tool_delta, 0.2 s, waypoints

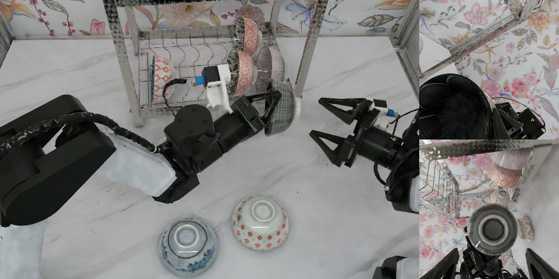R 209 543 435, -77 10 63, -1 99 -17, 78. L 117 500 452, 78 -14 61, 18 -88 -43, 7. Camera 708, 0 81 58, 100 0 0

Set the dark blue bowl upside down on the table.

R501499514500502500501 L499497500501499500493
